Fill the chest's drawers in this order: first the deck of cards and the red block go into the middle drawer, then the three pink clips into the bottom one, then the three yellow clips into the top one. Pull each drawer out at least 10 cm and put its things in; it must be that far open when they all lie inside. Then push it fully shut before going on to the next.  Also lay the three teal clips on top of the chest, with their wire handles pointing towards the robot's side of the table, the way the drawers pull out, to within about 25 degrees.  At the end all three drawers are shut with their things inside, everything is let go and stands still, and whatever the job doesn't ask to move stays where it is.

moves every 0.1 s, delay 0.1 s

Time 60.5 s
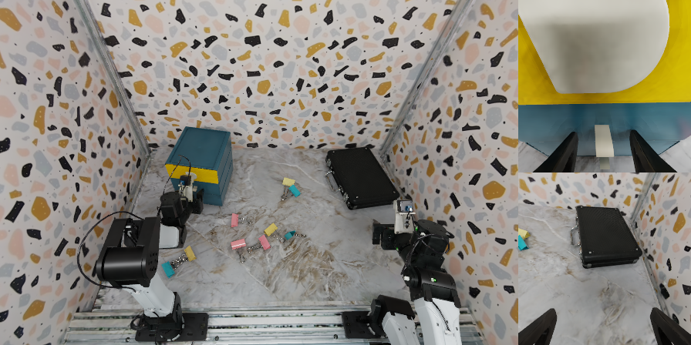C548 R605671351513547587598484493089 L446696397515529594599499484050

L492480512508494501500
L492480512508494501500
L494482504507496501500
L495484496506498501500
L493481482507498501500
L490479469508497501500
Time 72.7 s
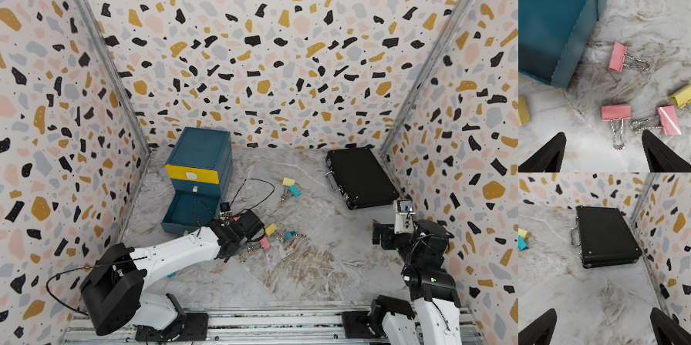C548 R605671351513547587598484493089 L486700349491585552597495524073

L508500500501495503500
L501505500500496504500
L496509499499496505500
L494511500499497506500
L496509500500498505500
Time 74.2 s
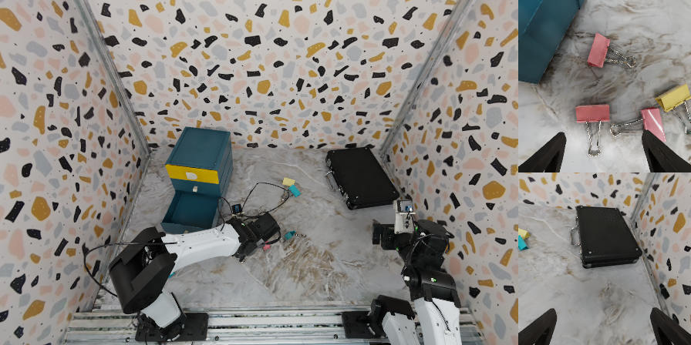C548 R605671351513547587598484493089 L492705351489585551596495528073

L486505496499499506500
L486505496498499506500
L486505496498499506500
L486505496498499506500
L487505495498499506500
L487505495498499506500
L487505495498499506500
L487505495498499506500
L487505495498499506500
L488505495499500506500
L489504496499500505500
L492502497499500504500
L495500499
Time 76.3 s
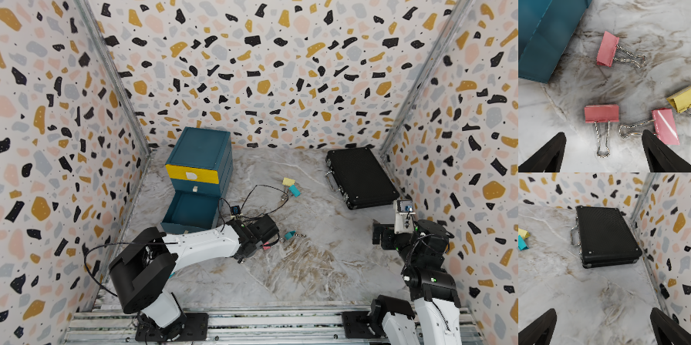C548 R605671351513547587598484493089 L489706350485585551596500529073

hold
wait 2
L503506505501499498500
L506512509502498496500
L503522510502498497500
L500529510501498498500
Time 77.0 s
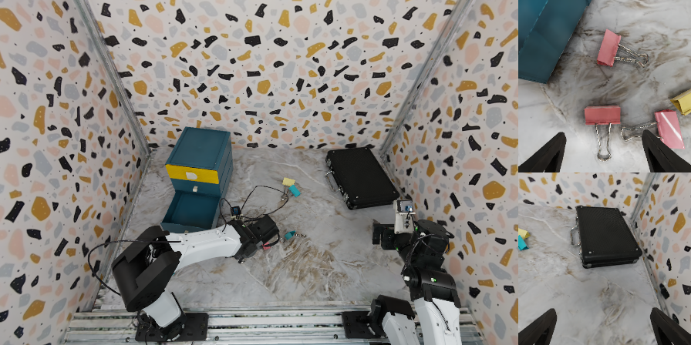C548 R605671351513547587598484493089 L489709351484585550595500530073

L499527508
L500523508500500498500
L503516508
L503513507
L503511504500501498500
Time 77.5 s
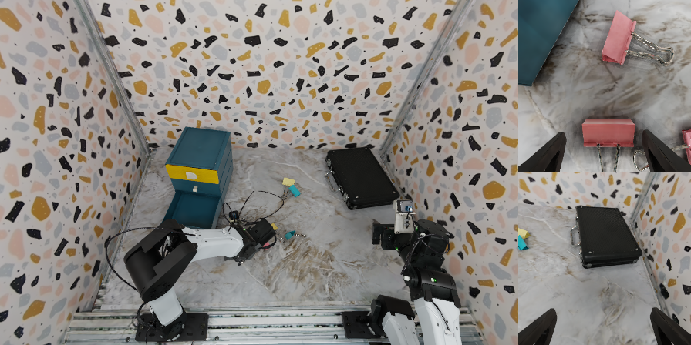C548 R605671351513547587598484493089 L487719353482585549595502532073

L502510502
L502507502
L502505501
L502503501499500498460
L503503501499500498460
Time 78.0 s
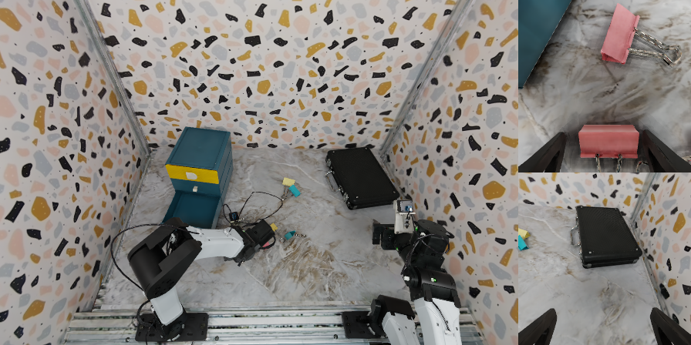C548 R605671351513547587598484493089 L487721353482585549595502531054

L502503500499500498460
L503502501499501498460
L503502501499500498460
L503502500499501498460
L503502500
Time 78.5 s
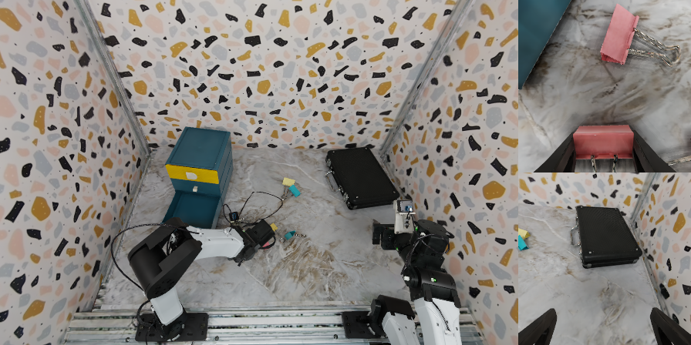C548 R605671351513547587598484493089 L487721353482585549595502531049

L503502501
L503502500
L502502500
L502502500
L502503500
L497496496497500501490
L492489492495500503490
L491472497497498501490
L491455503500496498490
L485443515504491493490
L476441522505487491490
L466446526505484490490
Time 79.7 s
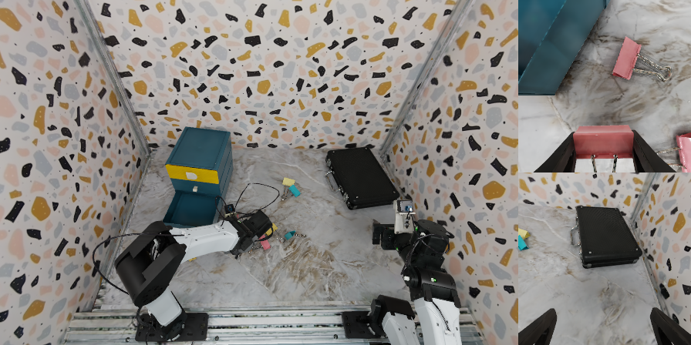C548 R605671351513547587598484493089 L481706357479585549592500539049

L464450527505483490490
L469460526506485489490
L474468526506487489490
L477475524506489489490
L476482524506489489490
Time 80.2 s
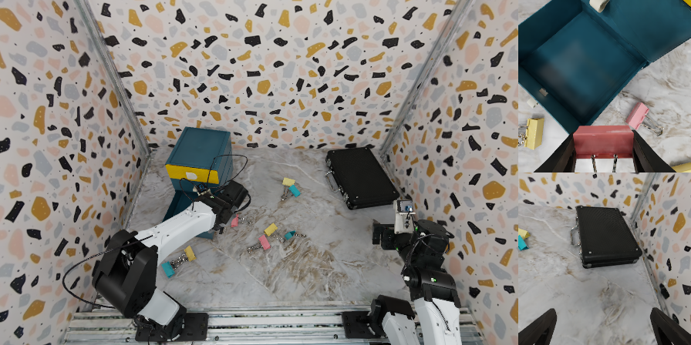C548 R605671351513547587598484493089 L464694368473583548579490561049

L474487525507488490490
L478490524507489490490
L483490526508491491490
L488492526508493491490
L491493525508494492490
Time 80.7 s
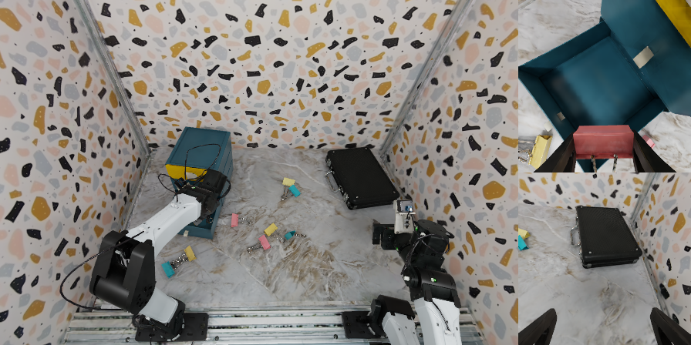C548 R605671351513547587598484493089 L451693374469583546566484573049

L497494521507497493490
L500496519507498493490
L502497517506499494490
L501499516505499494490
L501501514505500495490
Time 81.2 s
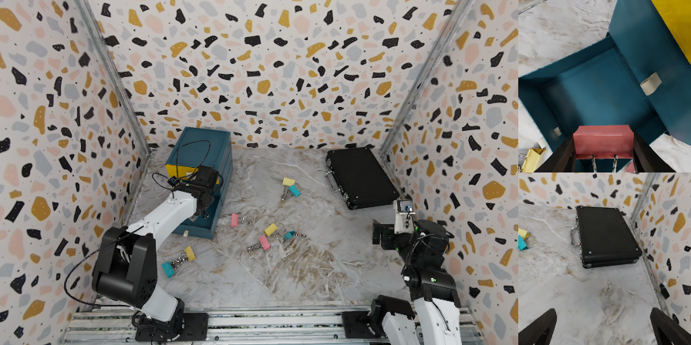C548 R605671351513547587598484493089 L448694377468583546562481576049

L502500513504500495490
L503502511504501496490
L504505508502501496490
L504505507502502496490
L504504506502502496490
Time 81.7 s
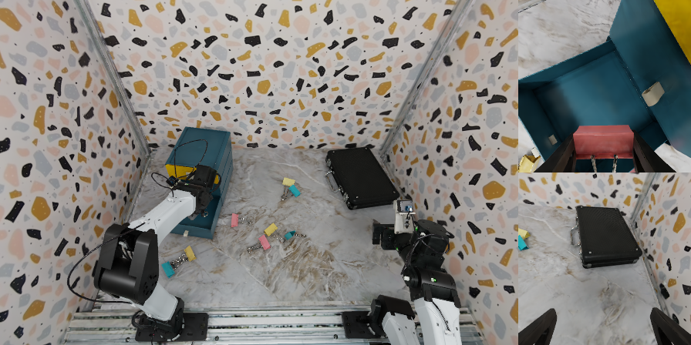C548 R605671351513547587598484493089 L446695379468583546560480577049

L504503505502502497490
L505501506502502497490
L506500506502502497490
L506500505502502497490
L505499505503502497490
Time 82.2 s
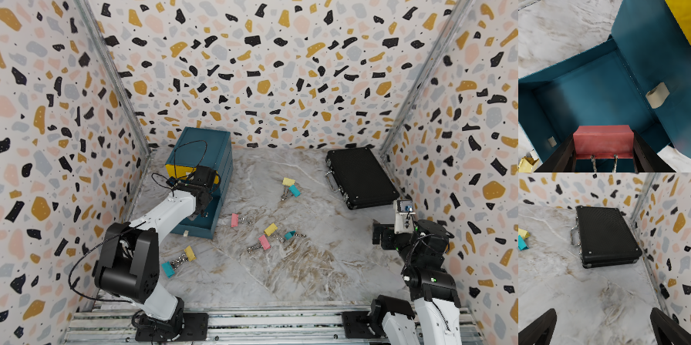C548 R605671351513547587598484493089 L446696379468583546560480577049

L506499505503502497490
L506499505503502497490
L505499505503502497490
L505498505503502497490
L505498505502502497490
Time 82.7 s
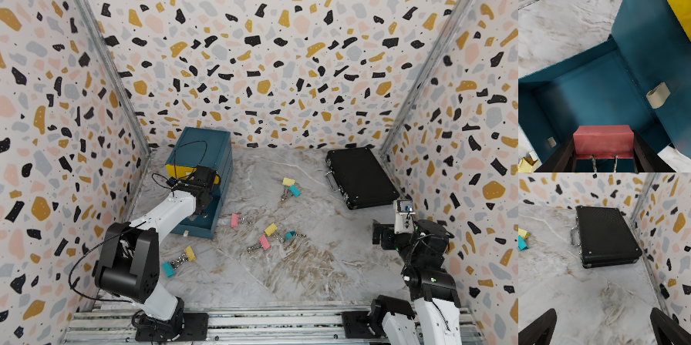C548 R605671351513547587598484493089 L446697379468583546560480577049

L506498506503502497490
L506498506503502497490
L505498506503502497490
L506498505503502497490
L506498505502502497490
L505498505502502497490
L505498505502502497490
L506498505502502497490
L506498505503502497490
L505498505502502497490
L505498505502502497490
L506498505502502497490
L505498505502502497490
L505498505502502497490
L506501512505503496490
L506505518507503496490
L504514522506503496490
L503522522505504496490
L502525521504504495490
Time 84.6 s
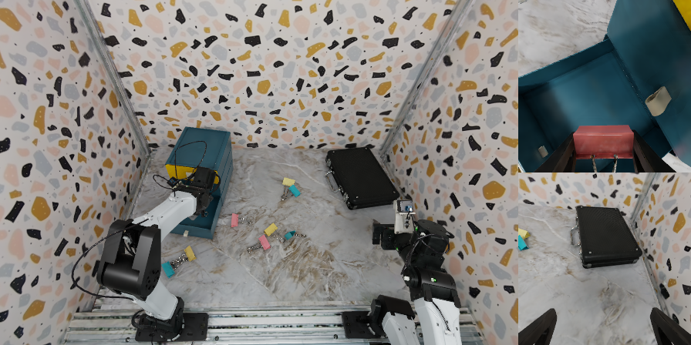C548 R605671351513547587598484493089 L446701382469582548560479577049

L503524520505504495490
L504519519505504495490
L505515518506504495490
L505510515505503495490
L505507513504503496490
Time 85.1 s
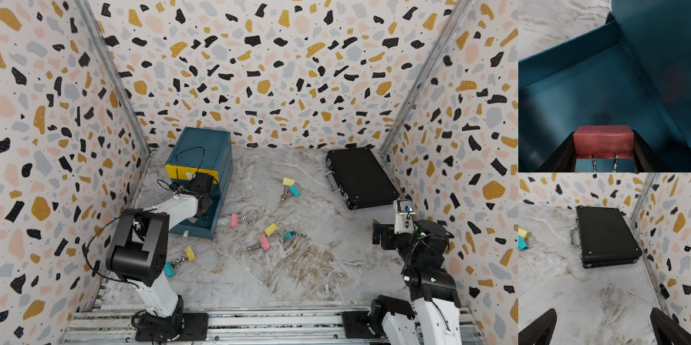C548 R605671351513547587598484493089 L444711385470583548561478576049

L505503511504502496514
L506501509504502496513
L505499507504502496512
L505499506503502496500
L505500505503502496500
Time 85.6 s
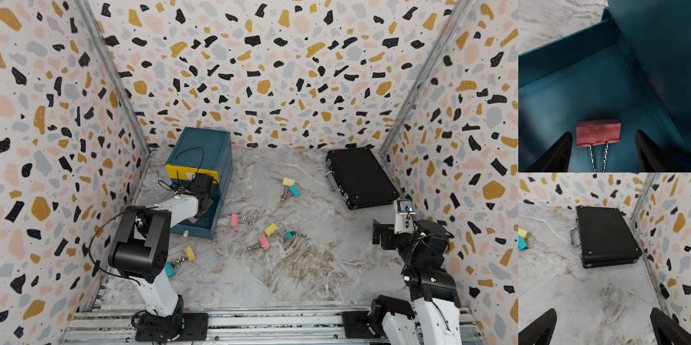C548 R605671351513547587598484493089 L444712386471582549561477576061

L505499506503502496500
L505499505502502497500
L505499505502502497500
L504495494498501498500
L502490483495500499500
L507470479495503500500
L512447480499505500500
L519439477502512500513
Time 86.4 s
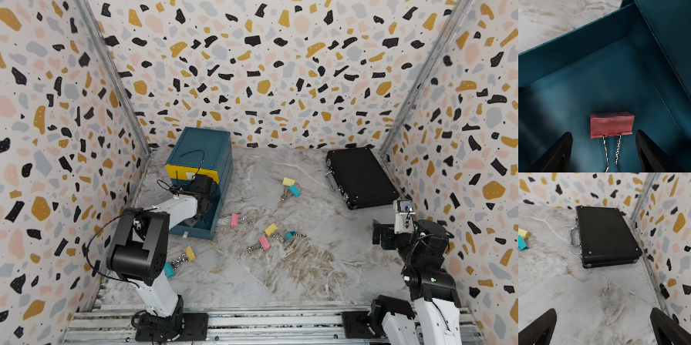C548 R605671351513547587598484493089 L444708380471585543563483576061

L523444470502517501513
L524462464499522502507
L526476463497526503500
L528490468495528503500
L530497474495529503500
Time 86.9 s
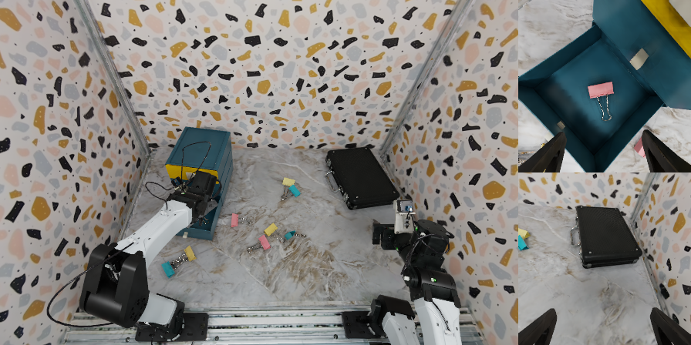C548 R605671351513547587598484493089 L453691369479583551579484559073

L532499482495530502500
L533500485496530501500
L534499487497530501500
L535499486497530501500
L536498486497531500500
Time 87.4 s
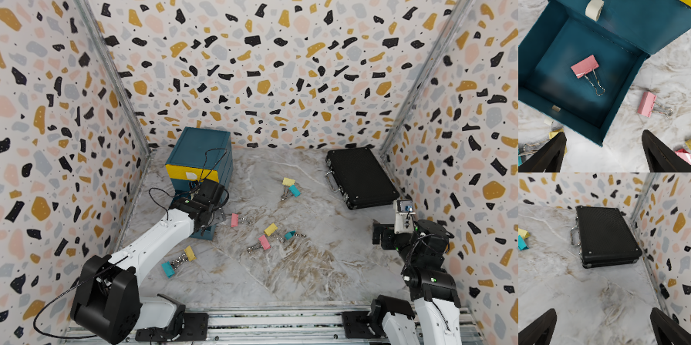C548 R605671351513547587598484493089 L463692363490586550595493530073

L535498486497531500500
L535497486497531500500
L535497486497531500500
L536496486497531500500
L537495487497530499500
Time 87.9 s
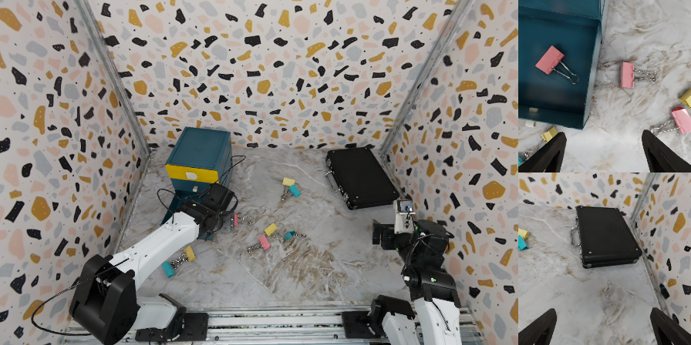C548 R605671351513547587598484493089 L473694358502589545600500495073

L538495490498531499500
L539495493498531499500
L539496495498531499500
L540497496498531499500
L540498497497531498500
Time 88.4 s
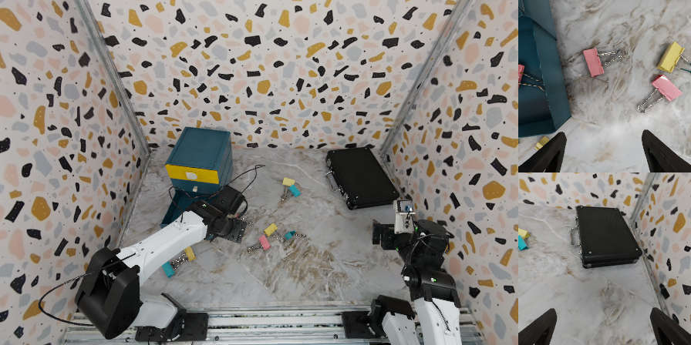C548 R605671351513547587598484493089 L483695354511592537592504462073

L540499497497531498500
L540499498497531498500
L540499497497531498500
L540499497496531498500
L539499496496531498500
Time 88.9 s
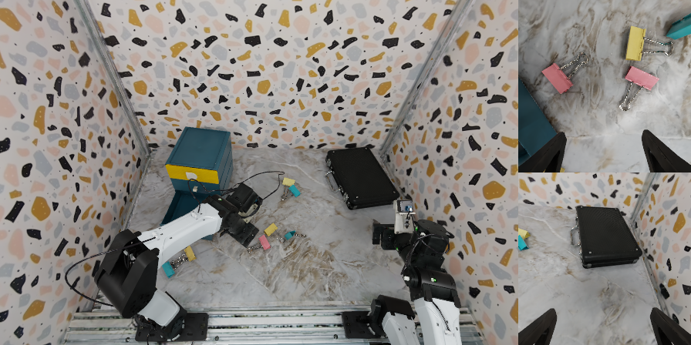C548 R605671351513547587598484493089 L494699354517595526574505433073

L539499496496529498500
L538499496496528498500
L537498499498523496500
L534497502499519495500
L527495501500513494500
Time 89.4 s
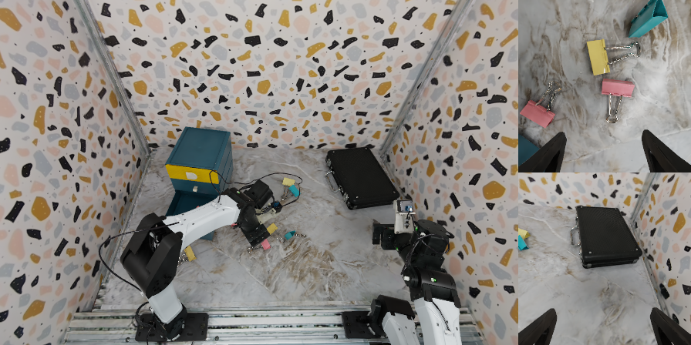C548 R605671351513547587598484493089 L504701354519597516552504414073

L522499500500510494500
L518502498499507494500
L517505498499506494500
L517506498499505494500
L517505498499505494500
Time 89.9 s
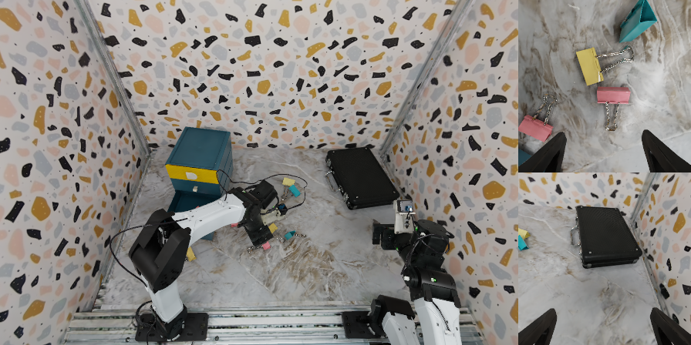C548 R605671351513547587598484493089 L506703355519597515546505411073

L515506496498504494500
L513507496497504494500
L512508495497503495500
L512505495498503495500
L511503496498503494500
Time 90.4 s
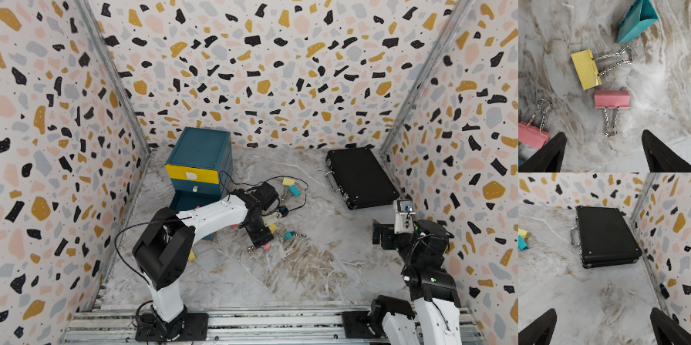C548 R605671351513547587598484493089 L507706355518597513545504411073

L512500496499503494500
L512499497499503494500
L512499497499503494500
L512499497499503494500
L512499497499502494500
L512499497499502494500
L511499496499502494500
L511499496498502494500
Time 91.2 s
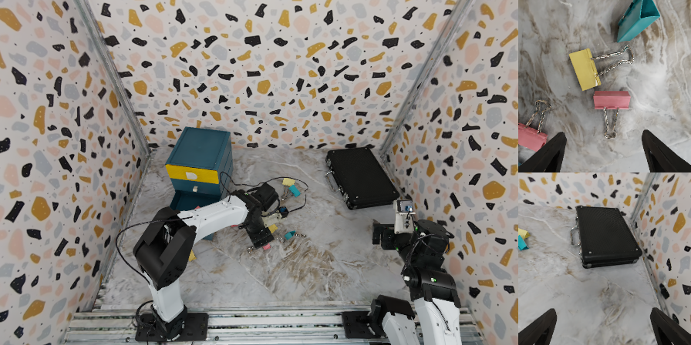C548 R605671351513547587598484493089 L507706355519597514545504411073

L511499496498502494500
L512498497499502494500
L512498497499502494500
L512498497499502494500
L512498497499502494500
L512498497499502494500
L510498497499502495500
L507498497499502496500
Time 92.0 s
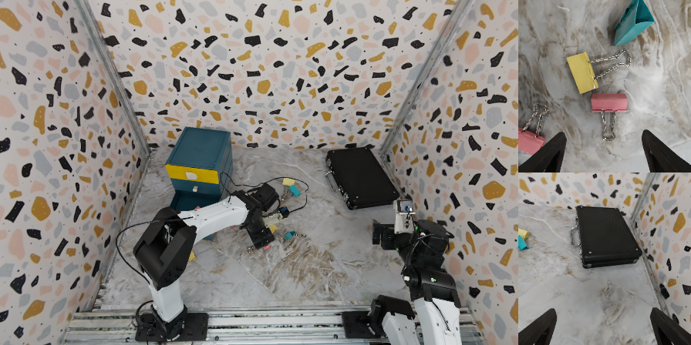C548 R605671351513547587598484493089 L509706354522597513544502410073

L504499498
L502499499
L501499499
L501498500
hold
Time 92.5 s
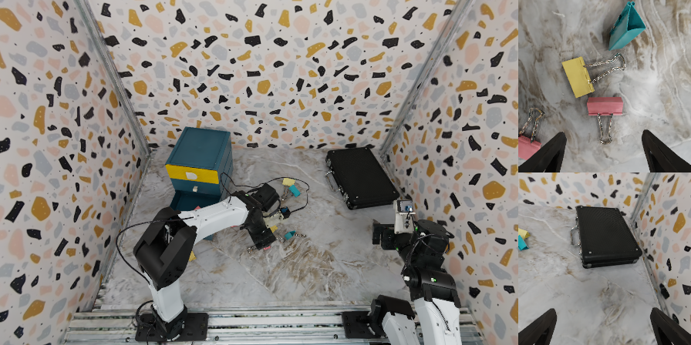C548 R605671351513547587598484493089 L509707354523596512543501410073

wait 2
L505504504501499498500
L509509508503498496500
L509521507502497497500
L507531503500497499500
L505531502
L505527502500497500500
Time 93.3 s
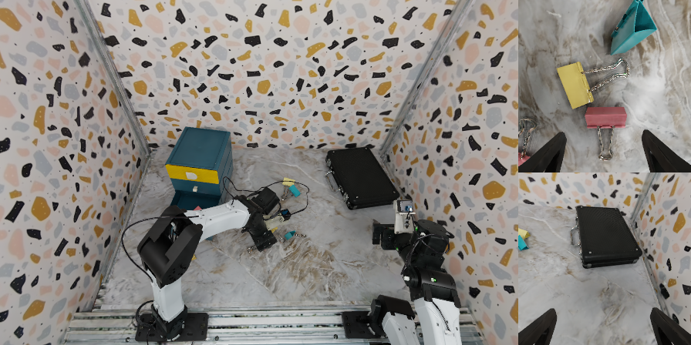C548 R605671351513547587598484493089 L511714354524596512544501410073

L505518504
L505514505
L502513504500498500500
L500512502
L499510501
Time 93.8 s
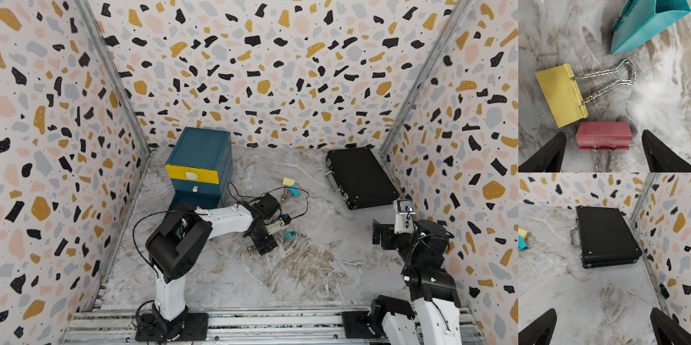C548 R605671351513547587598484493089 L512720355525596513545501411073

L499506501
L499504501500498501460
L499504501500498501460
L499504501499498501460
L499504501499498501460
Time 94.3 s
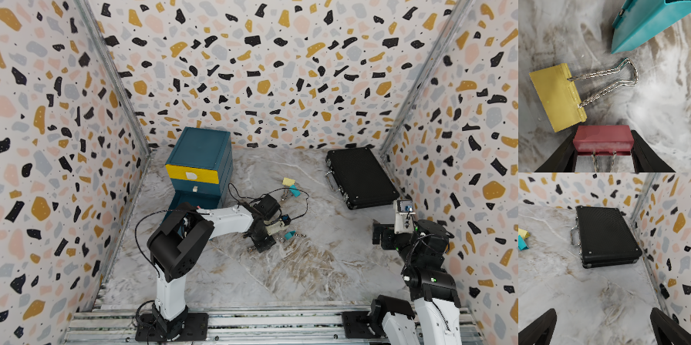C548 R605671351513547587598484493089 L512721355525596513545500411048

L499504501499498501460
L499504501500498501460
L499504501
L499504501
L499504501
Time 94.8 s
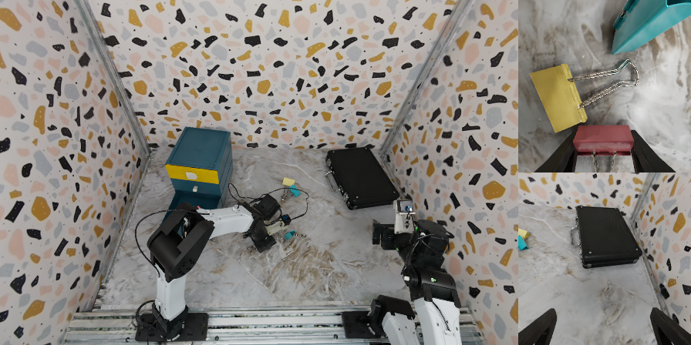C548 R605671351513547587598484493089 L512721355525596513545500411048

L499504500
L498504500
L498503500
L494497495497500504490
L489492490495502506490
L486475494498504505490
L484459501501506504490
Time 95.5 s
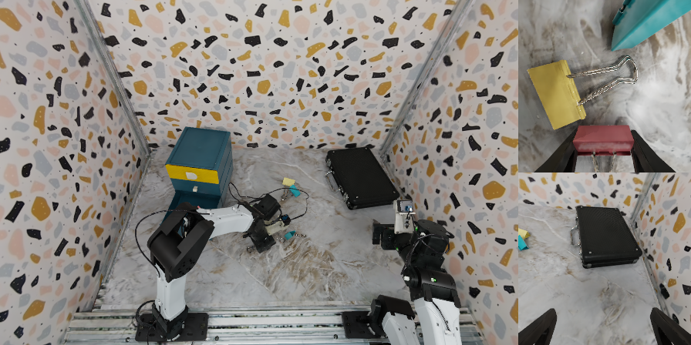C548 R605671351513547587598484493089 L511720353522597510545499411048

L477453510505506502490
L469452517507506500490
L463460517507505501490
L460467516506505502490
L461469515506506503490
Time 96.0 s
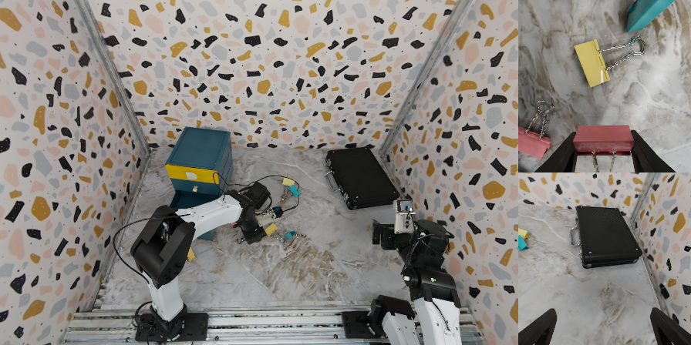C548 R605671351513547587598484493089 L500708358521597513541503409048

L463469516507506502490
L462468517508506501490
L462468519509506501490
L463469519509506501490
L463471520509507501490
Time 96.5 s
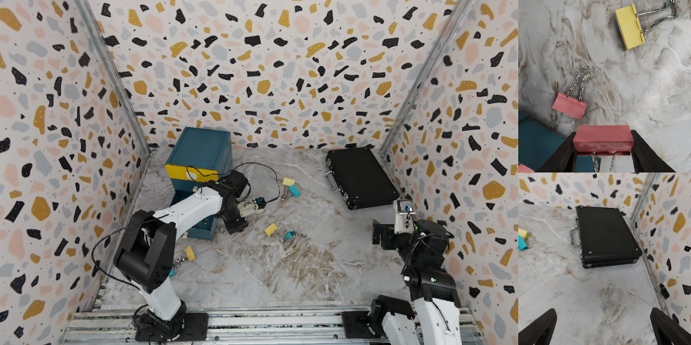C548 R605671351513547587598484493089 L485702365519597518539509408048

L463473519509507501490
L463474519509507501490
L462475518509506501490
L462476518509505500490
L463478517508504500490
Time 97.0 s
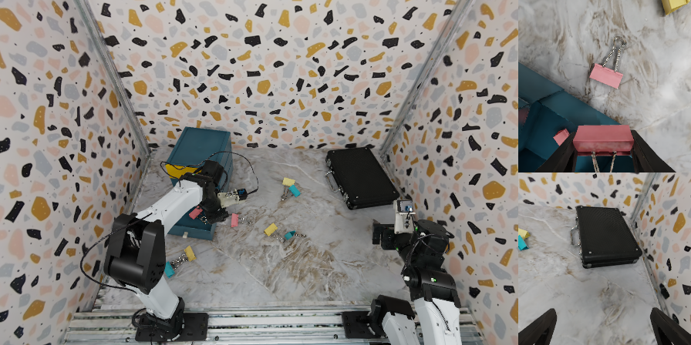C548 R605671351513547587598484493089 L469698372517596523536516408048

L468478517509504500490
L475478516509504500490
L481480515508503499490
L486481514508503499490
L489486512507502499490
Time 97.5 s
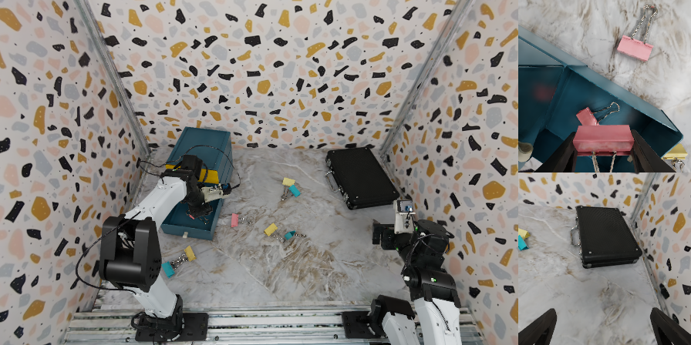C548 R605671351513547587598484493089 L457696377515595528536521409048

L492491509506502499490
L493493508505501498490
L494496506504501498490
L495497504503501498490
L498500501
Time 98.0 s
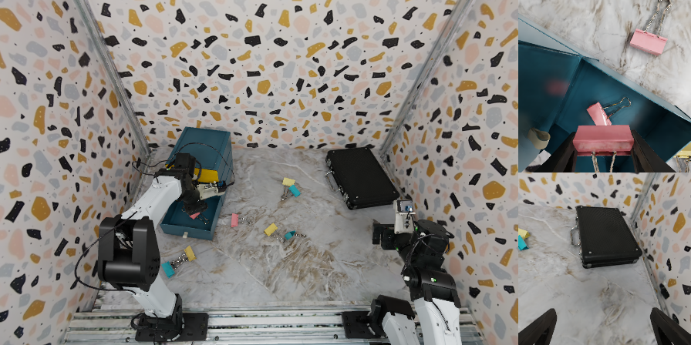C548 R605671351513547587598484493089 L454695380515594531536524410048

L499503499501501499490
L500505498
hold
hold
L500497502
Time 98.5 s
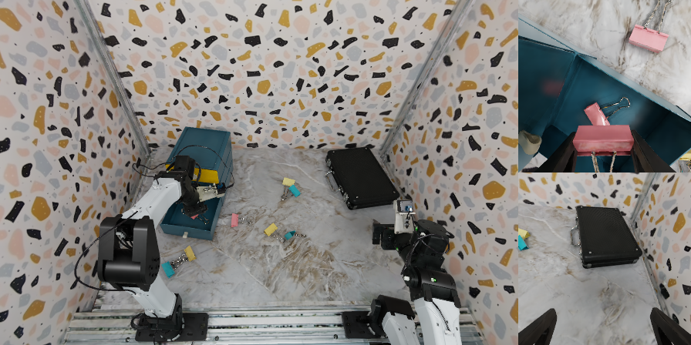C548 R605671351513547587598484493089 L454697379515594531536524410049

L500497501
L500497501
L500497500
L500497500
L500497500
L500497500
L500497500
L499497500
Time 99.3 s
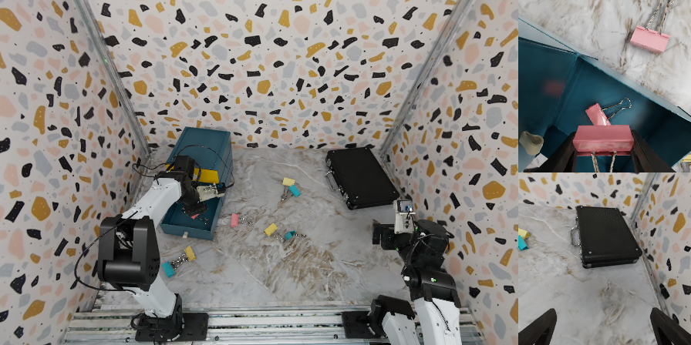C548 R605671351513547587598484493089 L454697379516594531535524410049

L499497500
L500497500
L500497500
L500497500
L500497500
L500497500
L500497500
L500498500
L500498500
L500498500
L500498500
L500498500
L500498500
L500498500
L500503504502501500490
L500508508504501500490
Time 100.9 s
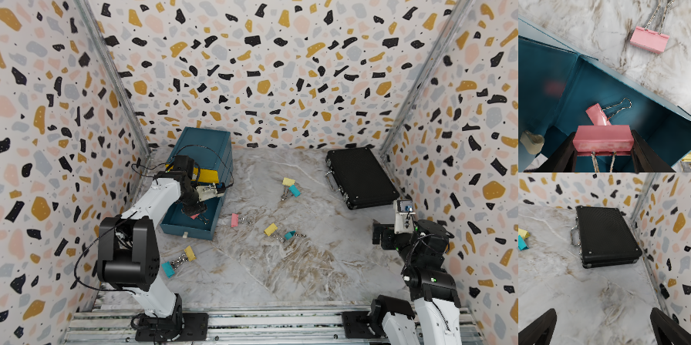C548 R605671351513547587598484493089 L454697379516593532535525410049

L499519506
L499527503501501500490
L499527501
L499525502499500500490
L500522502
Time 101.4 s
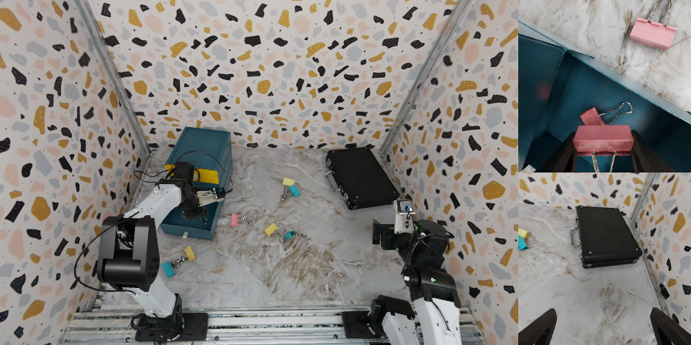C548 R605671351513547587598484493089 L453704379517593534534527410049

L500521501497500500490
L500516500497500500514
L500512501497500500513
L499511500497500500512
L500511499
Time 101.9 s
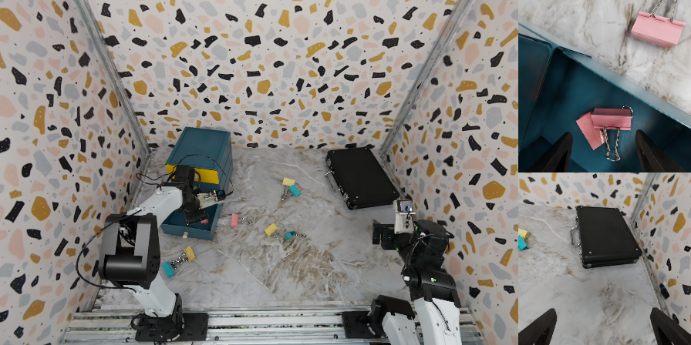C548 R605671351513547587598484493089 L453706379517593534534527410060

L500511499497500500500
L500511499497500500500
L500511499497500500500
L500511498497500501500
L499505490493500501500
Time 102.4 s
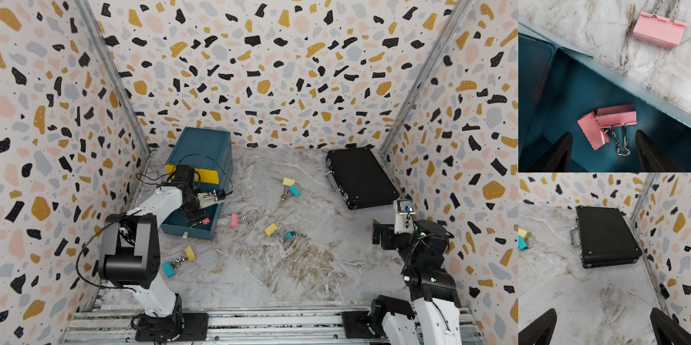C548 R605671351513547587598484493089 L453707380517592534534527410060

L499498482489500501500
L502481482490500502500
L505463487492500502500
L517462485494504503500
L528468478493506503500
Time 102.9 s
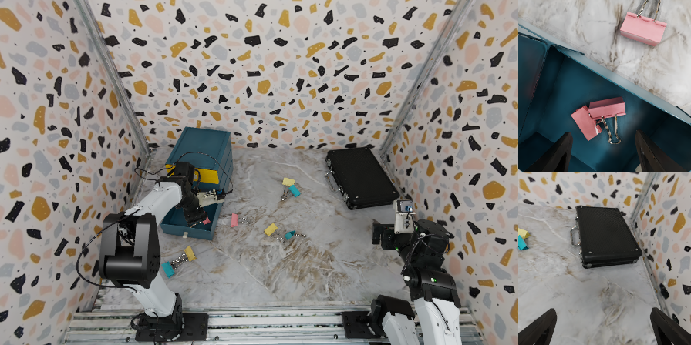C548 R605671351513547587598484493089 L454700377517595528533521408060

L532481472490508504500
L533490475489508505500
L534494483489508506500
L538497488490509506500
L524503491491506505500
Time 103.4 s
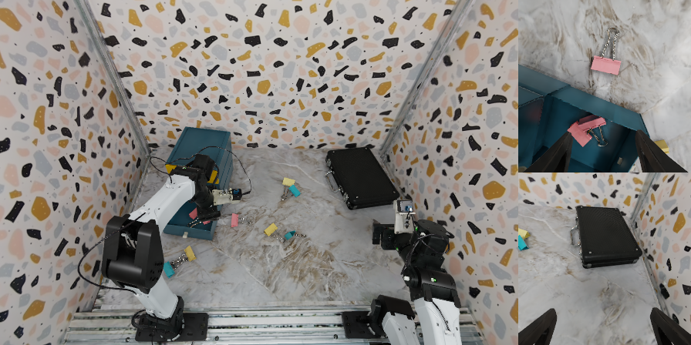C548 R605671351513547587598484493089 L471693371519597518517514403060

L522509497491505506482
L524511503491505506481
L533513511491507506490
L526511506493506505500
L521511506494504505500
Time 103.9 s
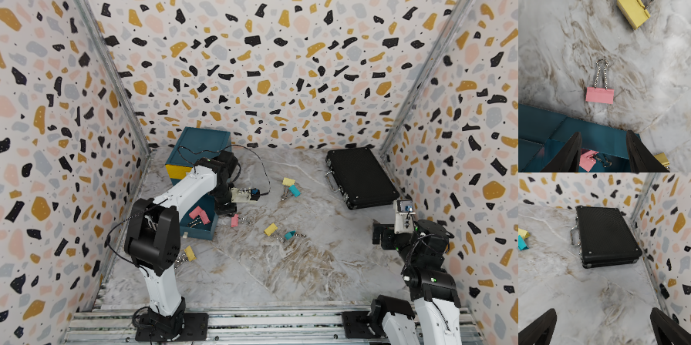C548 R605671351513547587598484493089 L484697375518598508506507400042

L516510506495503504500
L518510511496503504500
L518512508497503504500
L512509502497502504500
L506511499496501504500
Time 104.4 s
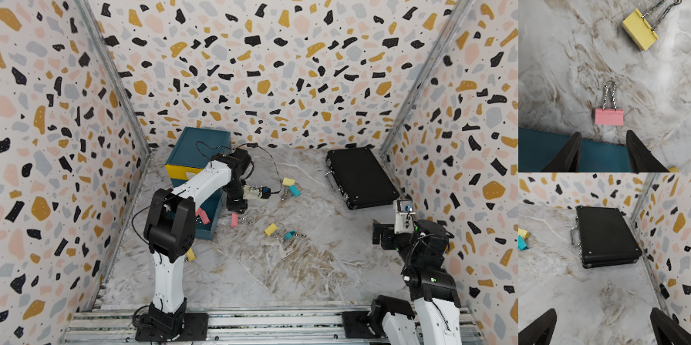C548 R605671351513547587598484493089 L491700379517598506501505400042

L503512499497500504500
L502514499496500504500
L503515498497500504500
L503513498497500503500
L502513498498500503500
